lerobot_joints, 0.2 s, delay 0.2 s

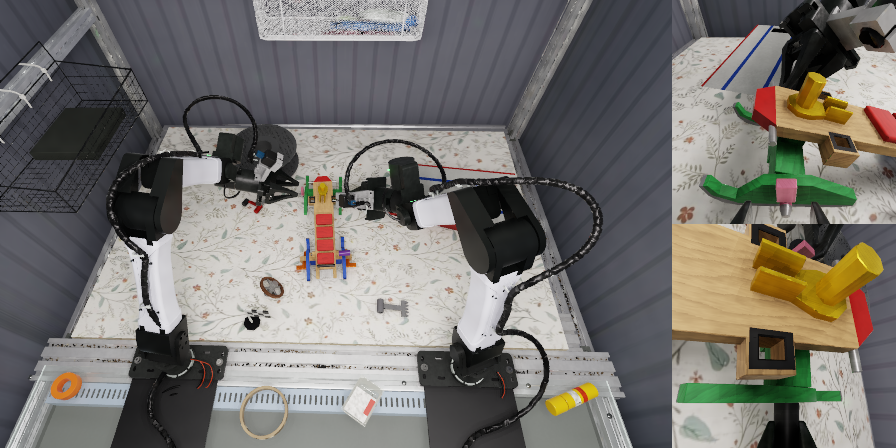R joints 21 106 51 23 -32 -73, 404 -59 81, 48 74 -46, 70 -1 72, 13. L joints -8 122 77 -17 72 62, 409 86 97, 1 -96 -27, -100 0 -3, 33. Camera -189 -47 818, 56 3 -83, 3 -100 -1
{"right_j1.pos": 20.8, "right_j2.pos": 106.0, "right_j3.pos": 50.6, "right_j4.pos": 22.8, "right_j5.pos": -31.8, "right_j6.pos": -72.7, "right_grip.pos": 14, "left_j1.pos": -8.1, "left_j2.pos": 122.1, "left_j3.pos": 77.5, "left_j4.pos": -17.2, "left_j5.pos": 72.5, "left_j6.pos": 62.0, "left_grip.pos": 35}

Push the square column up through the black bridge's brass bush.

{"right_j1.pos": 20.3, "right_j2.pos": 109.0, "right_j3.pos": 51.2, "right_j4.pos": 24.7, "right_j5.pos": -33.2, "right_j6.pos": -73.9, "right_grip.pos": 0, "left_j1.pos": -4.3, "left_j2.pos": 122.5, "left_j3.pos": 81.2, "left_j4.pos": -33.0, "left_j5.pos": 74.0, "left_j6.pos": 73.9, "left_grip.pos": 36}
